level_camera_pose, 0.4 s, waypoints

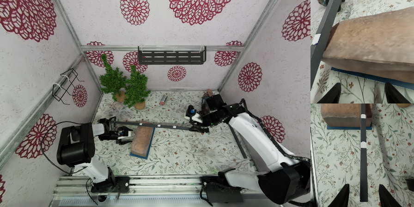R 206 587 316, -56 82 14, 23 -1 97, 48. L -170 745 325, 84 51 19, 4 30 -95, 71. Camera 795, 0 77 63, 100 0 0
R551647329444582514523499597048 L458686331584551519504530405071

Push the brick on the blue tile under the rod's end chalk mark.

R544658331444582513522500597048 L458686331584551519504530405070
